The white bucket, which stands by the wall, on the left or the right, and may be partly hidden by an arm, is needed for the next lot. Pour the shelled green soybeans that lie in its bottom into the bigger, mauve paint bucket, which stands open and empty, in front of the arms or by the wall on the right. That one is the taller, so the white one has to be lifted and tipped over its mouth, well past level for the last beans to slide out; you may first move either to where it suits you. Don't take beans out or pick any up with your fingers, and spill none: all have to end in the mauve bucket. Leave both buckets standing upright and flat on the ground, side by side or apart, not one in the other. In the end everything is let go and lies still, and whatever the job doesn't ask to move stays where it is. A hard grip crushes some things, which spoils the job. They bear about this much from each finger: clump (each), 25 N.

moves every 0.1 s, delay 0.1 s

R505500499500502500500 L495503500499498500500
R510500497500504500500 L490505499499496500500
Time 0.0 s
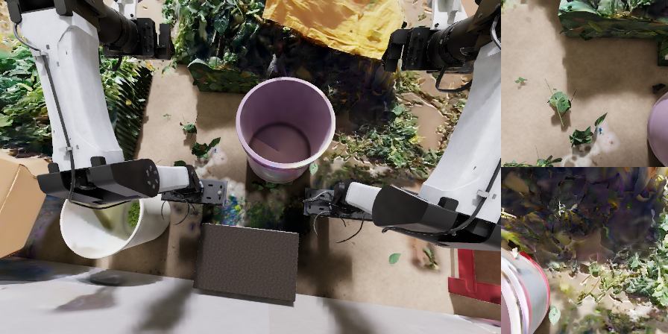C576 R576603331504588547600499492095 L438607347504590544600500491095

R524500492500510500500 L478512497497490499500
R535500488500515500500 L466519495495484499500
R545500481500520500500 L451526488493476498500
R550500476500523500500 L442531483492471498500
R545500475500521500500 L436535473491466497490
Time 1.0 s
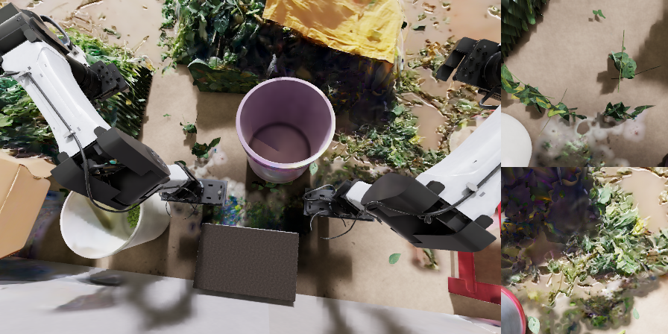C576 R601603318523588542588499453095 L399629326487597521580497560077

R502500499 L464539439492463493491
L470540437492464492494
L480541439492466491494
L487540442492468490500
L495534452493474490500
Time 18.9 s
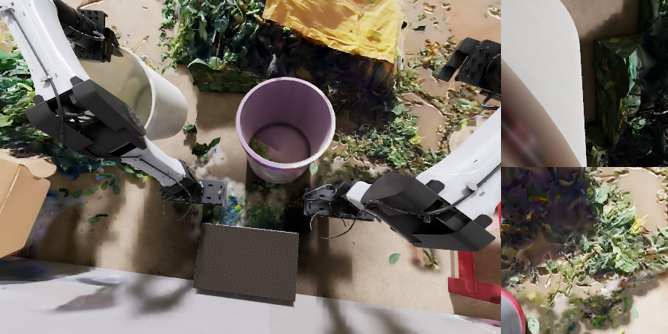C576 R602603318523588541588499452095 L410619356507594532516467593005

L502502498
L501501499
hold
hold
hold
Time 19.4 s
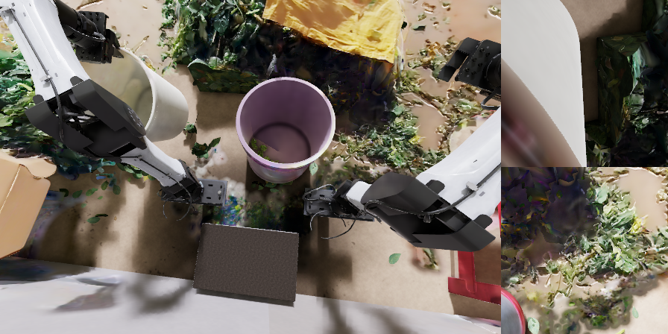C576 R602603318523588541588499452095 L410619356508595531516468593005

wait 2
L500502499499502501496
L500504497498505501496
L502510491494511504496
L504515485490516506496
L503524471484521511496
L502529459479524515496
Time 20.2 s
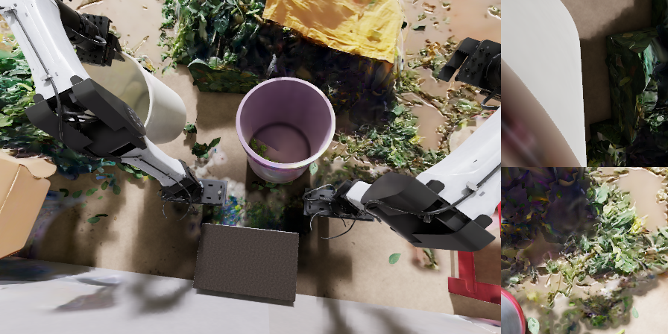C576 R602603318523588541588499452095 L411623353507597524529475592005

L489531440475521518496
L475525426474517521496
L462519417475510520496
L453517414474504519496
L453517411473499516496
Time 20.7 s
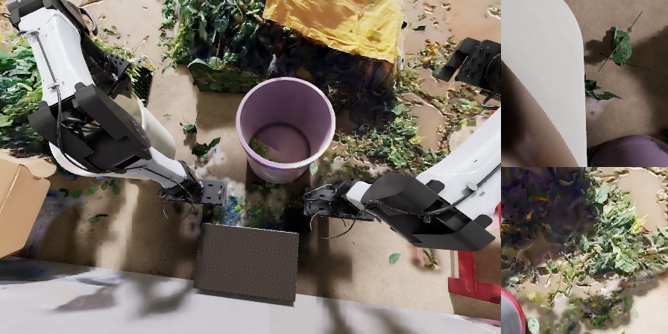C576 R602603318523588541588499452095 L403638327495600492545509589005

L457518410472496513496
L463518410474492509496
L466518409475488508496
L469524414482483506496
L470531420488480505496
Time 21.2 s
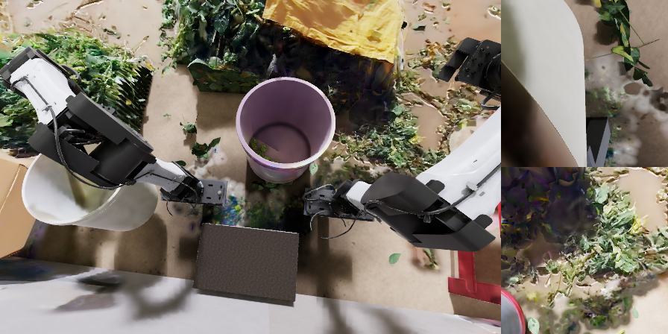C576 R602603318523588541588499452095 L391649299496596472529528592005

L481537430499486502496
L491540440507494500496
L499536461512502499496
L501530481515507500496
L497522496512509501496
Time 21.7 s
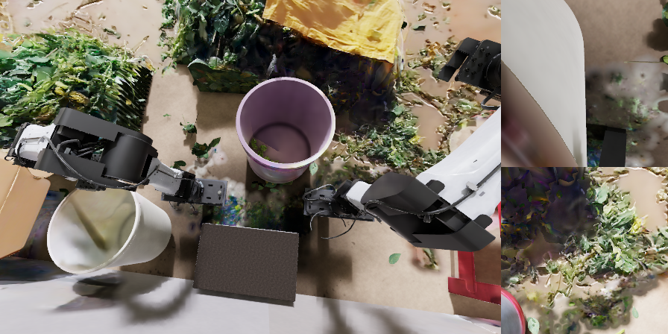C576 R602603318523588541588499452095 L390666277507599484513515598005

L493518503509509503496
L493514502504506503496
L495515498500503503496
L499515494
L501514493497500500496
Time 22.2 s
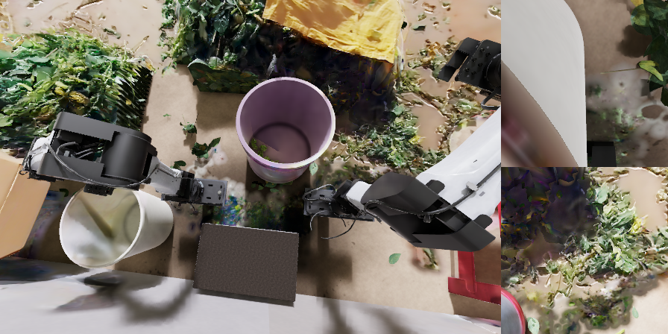C576 R602603318523588541588499452095 L388672280503600493520506598005

L501511495498500500496
L499508497499500500496
L498506502502500501496
L498507508505500501496
L498507507505500501496
L498507507505500501496
L498507506505500501496
L498507506505500501496
L498506506505500501496
L497507506504500501496
L498507506504500501496
L498507506504500501496
L500505505504499500532
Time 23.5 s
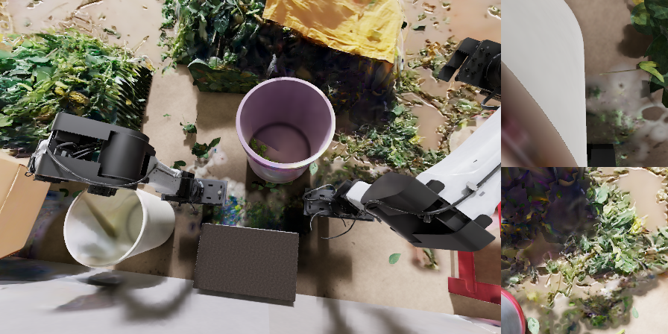C576 R602603318523588541588499452095 L389673280504600493520506598005

L503503504503497499532
L503497502502497499525
L507492500500498497500
L507479500499498497509
L506465500499498497508
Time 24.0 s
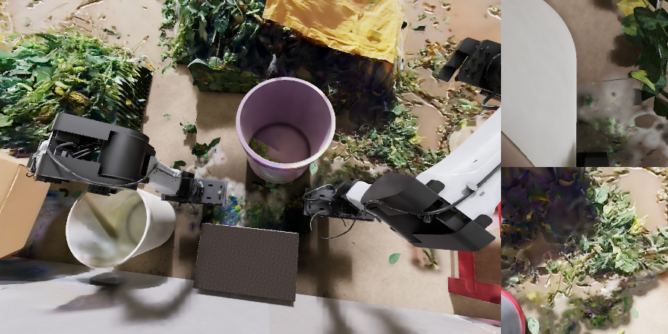C576 R602603318523588541588499452095 L387673281502600497519503598042

L504454501499498498512
L507451500498498497508
L511457495500498496508
L512462490501499495505
L510460478505499498506
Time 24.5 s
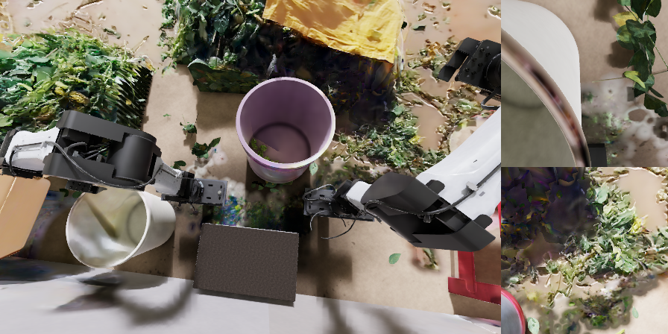C576 R602603318523588541588499452095 L384657281498600498518502598057

L506455468509500501500
L506453466510502504505
L508455470510505506500
L512466483508507504500
L513475491506507502500
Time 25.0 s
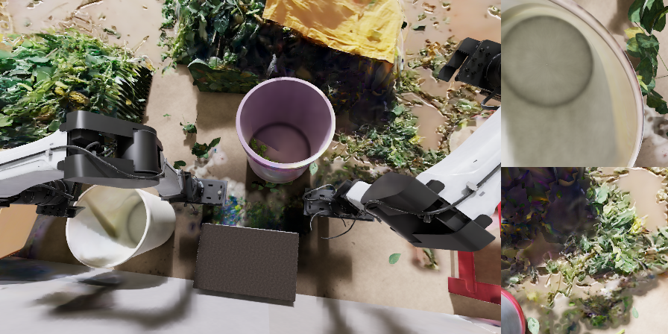C576 R602603318523588541588499452095 L381641266489599507514494599063

L512485501504506500500
L510491505503505499500
L509493505502503499500
L508493504
L508493503
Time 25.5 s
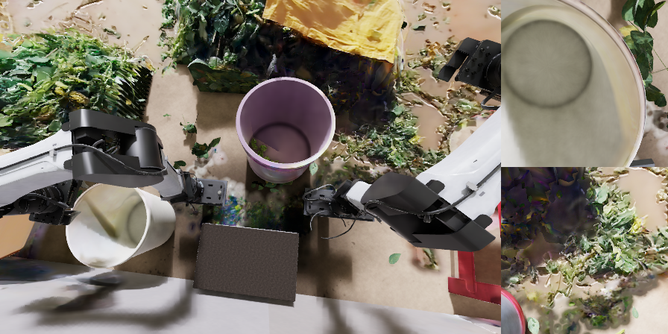C576 R602603318523588541588499452095 L383639265489599511520492598063

L507493503
L506494502
L504496501
L502499500
hold
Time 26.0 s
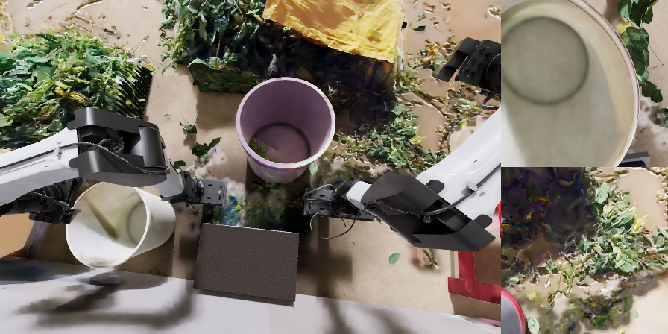C576 R602603318523588541588499452095 L384638266489599511520491598063

hold
hold
hold
hold
hold
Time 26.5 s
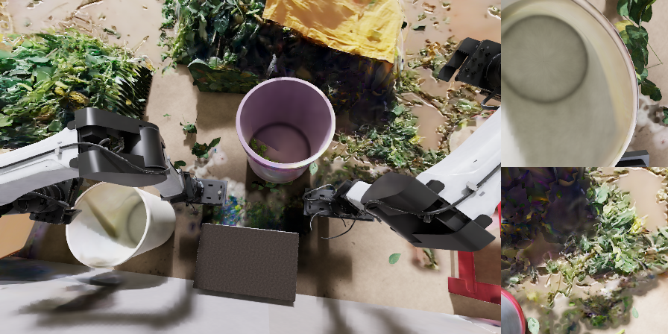C576 R602603318523588541588499452095 L384638266489599511520491598063

hold
hold
hold
hold
hold
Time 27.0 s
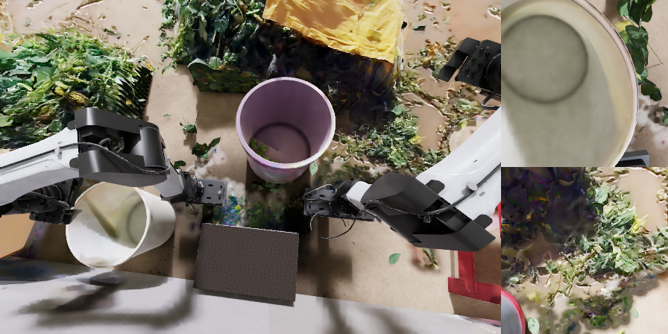C576 R602603318523588541588499452095 L384638266489599511520491598063

hold
hold
hold
hold
hold
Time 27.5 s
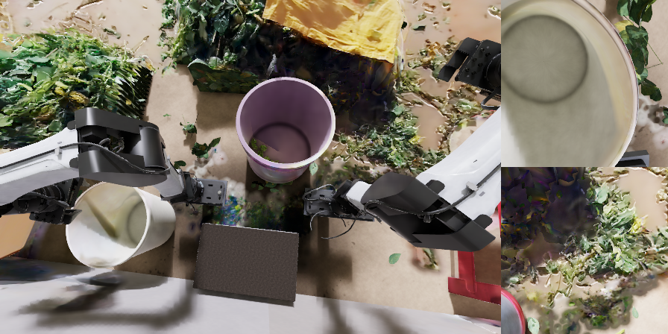C576 R602603318523588541588499452095 L384638266489599511520491598063

done
